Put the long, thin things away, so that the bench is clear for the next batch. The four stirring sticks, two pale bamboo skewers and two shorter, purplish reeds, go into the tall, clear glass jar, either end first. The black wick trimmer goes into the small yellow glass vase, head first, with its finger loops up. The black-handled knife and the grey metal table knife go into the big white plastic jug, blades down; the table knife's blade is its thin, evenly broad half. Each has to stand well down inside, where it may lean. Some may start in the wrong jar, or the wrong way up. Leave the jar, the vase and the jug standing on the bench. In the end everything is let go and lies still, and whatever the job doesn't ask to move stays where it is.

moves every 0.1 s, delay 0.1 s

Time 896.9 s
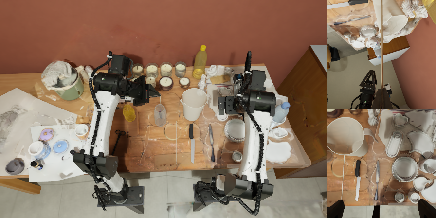C558 R563670351500588547600500500094 L490659358576562521497471596001

L496485495506498499499
L497488496505499500499
L497494499503499500499
L498499502
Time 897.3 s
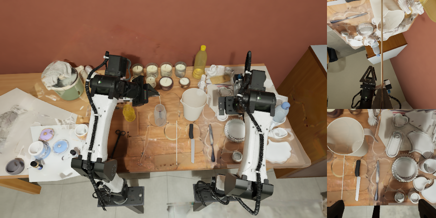C558 R563670351500588547600500500094 L489655356576560525495466594001

L499501503
L500501502
L500501502
L500501502
L500501502
L500501502
L500501502
L500501502
L500501502
L500502502
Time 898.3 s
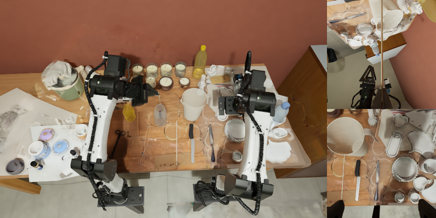C558 R563670351500588547600500500094 L489655357576560526495466594001

L500502502
L500503502
L500503502
L500502501
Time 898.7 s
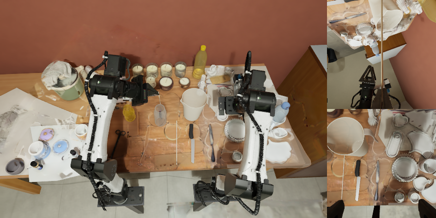C558 R563670351500588547600500500094 L489655357576560526495466594001

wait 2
L500504505502500500499
L501507511505500500499
L501522513505500500499
L500536512503500501499
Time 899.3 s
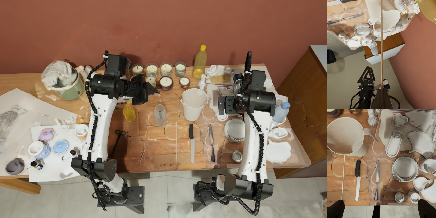C558 R563670351500588547600500500094 L490660361576560526495465594001

L499541508
L498535505504500500499
L498517501506500499499
L497516506503500499499
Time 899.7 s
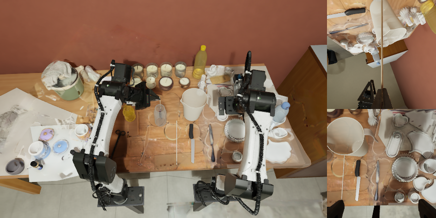C558 R563670351500588547600500500094 L490674363575562524495469595001

L497520510498501499499
L497520507496501499499
L499532510492502499499
L501539511490502499499
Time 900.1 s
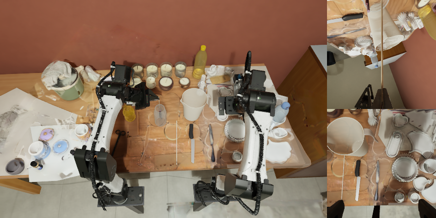C558 R563670351500588547600500500094 L488678367574562525493470595001

L501542512489502498499
L501535507490502498499
L501529503492503497499
L501524500494503497499
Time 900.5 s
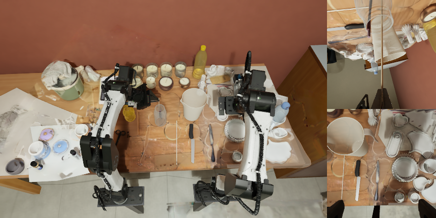C558 R563670351500588547600500500094 L488689372573565519493479598001

L502523498494503497499
L502523497493502497499
L502520497494502497499
L502517496494502497499
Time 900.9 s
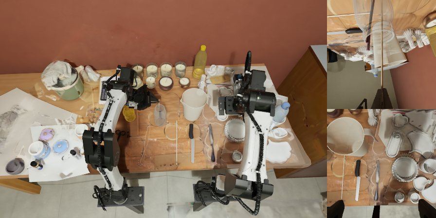C558 R563670351500588547600500500094 L488694373573566517493482598001

L501516495494502497499
L501515495494502497499
L501516494494502497499
L501516494494502497499
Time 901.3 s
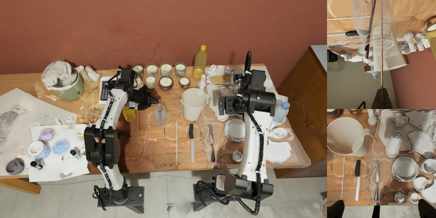C558 R563670351500588547600500500094 L488697375573566516493484599001

L502513493495502497499
L502510492496502496499
L502508491496502496499
L502507491496502497499
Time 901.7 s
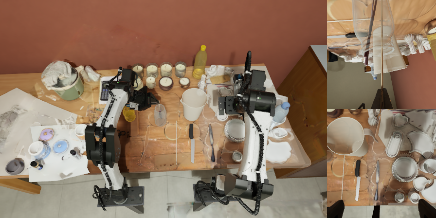C558 R563670351500588547600500500094 L488699375574566515493485599001

L501505491496502497499
L501505491496502497499
L501505492496502497499
L501503494497502498499
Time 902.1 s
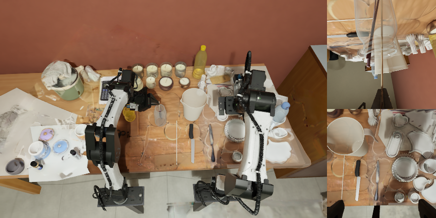C558 R563670351500588547600500500094 L488700374575565513494487599001

L501502496
L500502497
L500502497
L499502497
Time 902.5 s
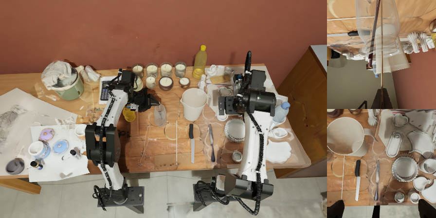C558 R563670351500588547600500500094 L488700374576564512495487599001

L499501498
L500501498
hold
hold
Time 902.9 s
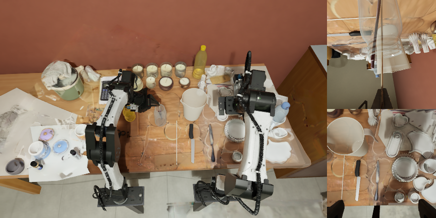C558 R563670351500588547600500500094 L488700373576564512495488599001

hold
hold
L500500500500500500531
L500500500500500500531
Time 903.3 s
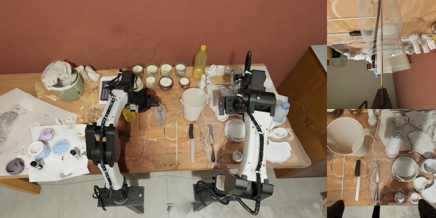C558 R563670351500588547600500500094 L488700373576564511495488599021

L500500500500500500519
hold
hold
hold
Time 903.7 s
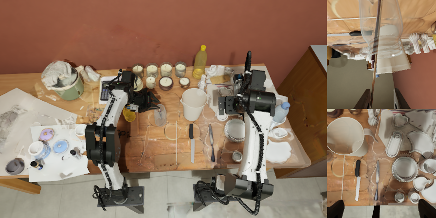C558 R563670351500588547600500500094 L488700373576564511495488599031

L492486499
L483471498
L480459491505503504500
L482453483511507508500
L496467470513513512500
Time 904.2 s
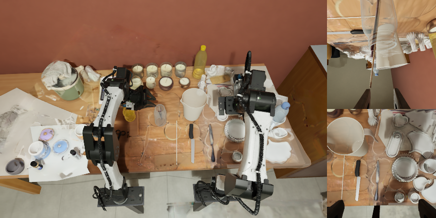C558 R563670351500588547600500500094 L483693372575565512496487599031

L505477463515515516500
L512485464518517518500
L518492465519519519500
L517503469518520519500
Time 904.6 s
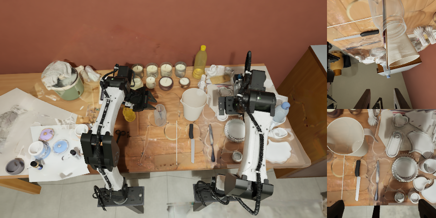C558 R563670351500588547600500500094 L487689363568573508514476596031

L513510473517519520500
L511512477518519520500
L511511479519519519500
L510509481521519518500
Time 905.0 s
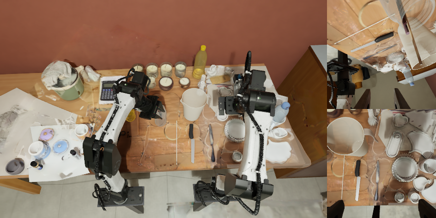C558 R563670351500588547600500500094 L493696352553585500542474587031

L509509484522519517500
L509509487523519516500
L509509489523520516500
L509509490524520515500
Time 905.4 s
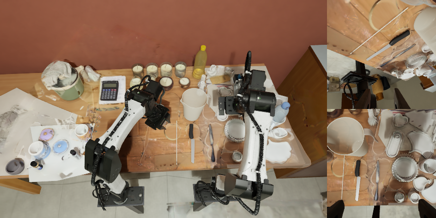C558 R563670351500588547600500500094 L497703343540592499564474572031

L508509491524520515500
L507508492524519514500
L508507493524519514500
L508508494524519513500
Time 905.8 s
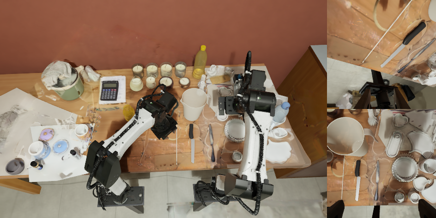C558 R563670351500588547600500500094 L500709337527596501580477555031

L508509494524520513500
L507509494524520512500
L508509494525520512500
L509509495525520511500
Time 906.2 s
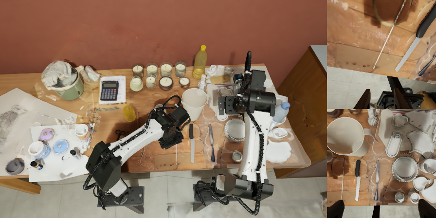C558 R563670351500588547600500500094 L502717330513599508593486533031

L510510496525519510500
L510513497524519510500
L510515499524518509500
L509509505520513506500
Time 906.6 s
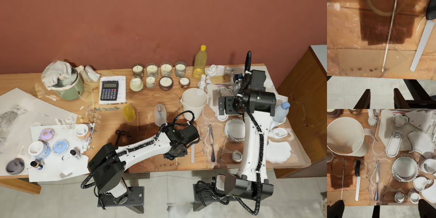C558 R563670351500588547600500500094 L504725323502598519599496509031

L508510510517508503500
L508511514514504501500
L507514512512504501500
L507512510511504500500
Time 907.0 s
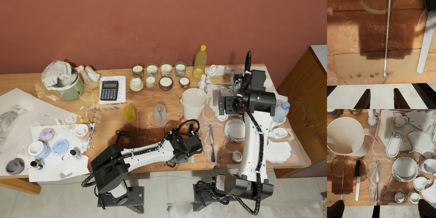C558 R563670351500588547600500500094 L504731322499597525600500502031

L508508510511503499500
L509505510511503498500
L509504510510503499500
L508504509510502499500
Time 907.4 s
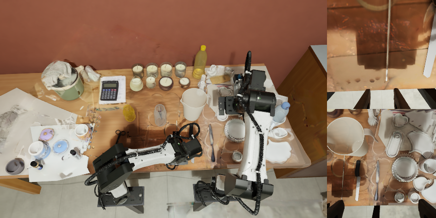C558 R563670351500588547600500500094 L504735322500596527600500500031

L507504509510502499500
L506504509510502500500
L506501509509502499500
L506498510509502499500
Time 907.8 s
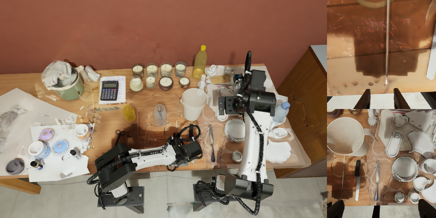C558 R563670351500588547600500500094 L505737322499596528600501499031

L506496510509501499500
L506495509509501499500
L505495509508501499500
L505495509508501499500
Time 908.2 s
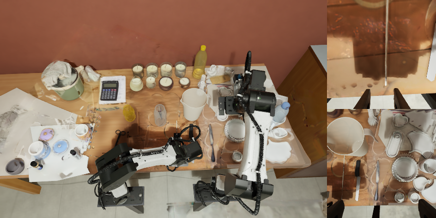C558 R563670351500588547600500500094 L505737322500596529600501499031

L504495508507501499500
L502496507506501500500
L501497504504500500500
L500498502
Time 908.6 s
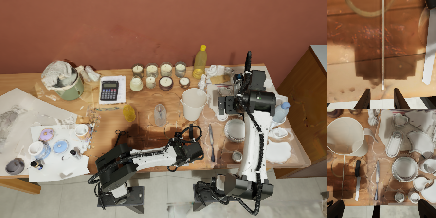C558 R563670351500588547600500500094 L506737325500594535600501498031

hold
hold
hold
hold
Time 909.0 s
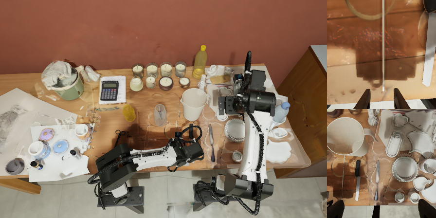C558 R563670351500588547600500500094 L506736325500593536600501498031

L500509499
L500516499
L501520500
L503520501
L504518501
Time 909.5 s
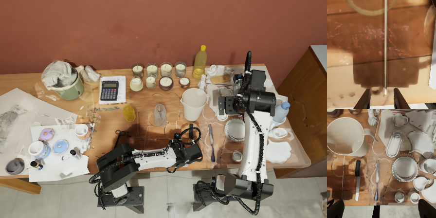C558 R563670351500588547600500500094 L505741324500594535600501498031

L503514501
L503512501
L503512501
L502513500
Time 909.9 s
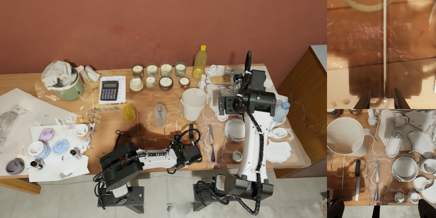C558 R563670351500588547600500500094 L506744325501593536600500498031

L502514500
L501510500
L502507500
L501504500
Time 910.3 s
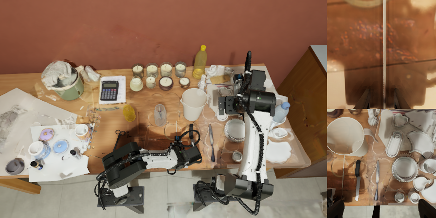C558 R563670351500588547600500500094 L506747325501593536600500498031

L501504500
L500504499
L500504499
L500504499
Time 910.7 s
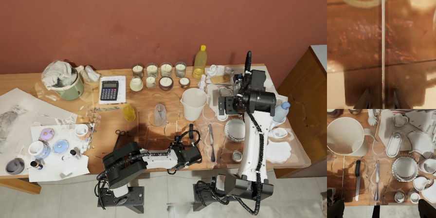C558 R563670351500588547600500500094 L506747325501593536600500498031

L500503499
L500503499
L500503499
L500503499
L500502499
L500502499
L500503499
L500502499
L500502499
L500503499
L500503499499500500469
L500503499499500500468
L500501498498500500488
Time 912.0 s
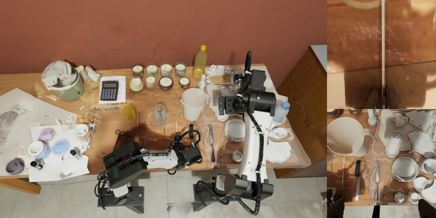C558 R563670351500588547600500500094 L506747325501593537600500498002

L499501498
L499501498
L499501498
L499493498
L499485497
L502462502496498497499
L503439506493496494499
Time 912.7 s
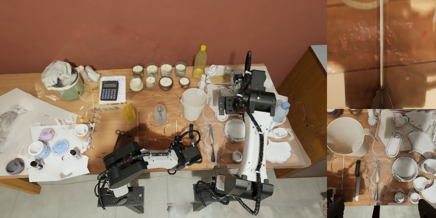C558 R563670351500588547600500500094 L506746325499593536600502498002

L506421513489493487499
L503413518486490482499
L497421516483490482499
L495429510481492482499
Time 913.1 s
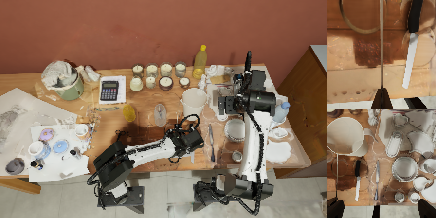C558 R563670351500588547600500500094 L510725333512595530598485510002

L495434506481493482499
L496434504481493480499
L497433504482493478499
L497434503483492477499
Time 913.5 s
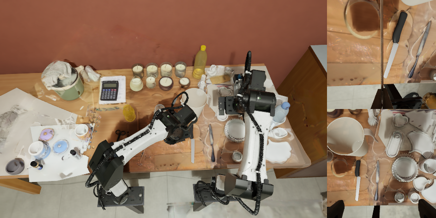C558 R563670351500588547600500500094 L510708340526595518592470525002

L496437501483492476499
L496440500483491476499
L495442500483490475499
L496443500483490475499
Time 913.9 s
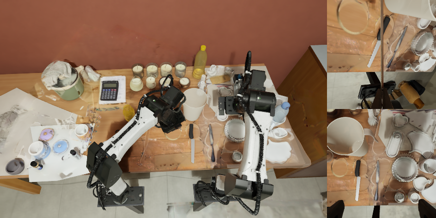C558 R563670351500588547600500500094 L508693345544589511581456539002

L495444500483489475499
L495444499483489475499
L493443499483489474499
L492442498484489474499
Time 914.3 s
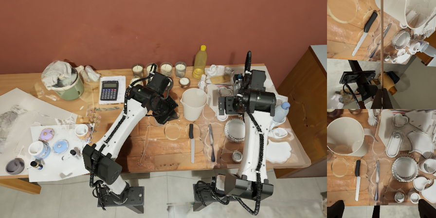C558 R563670351500588547600500500094 L505679349562578508561445558002

L491441498484488474499
L490441498484488474499
L488440498484488474499
L487441498484488474499
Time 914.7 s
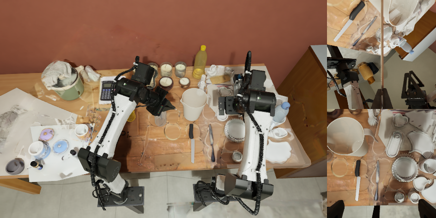C558 R563670351500588547600500500094 L502667352574566510541443571002

L485443496484488474499
L483444495484488474499
L481446493484488475499
L479444492485489475499
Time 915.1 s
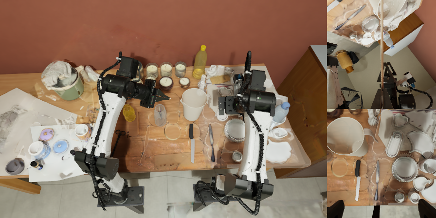C558 R563670351500588547600500500094 L497658356584553514517451585002

L483451488488492479499
L488458485492495482499
L492465482494498485499
L492469482496499487499
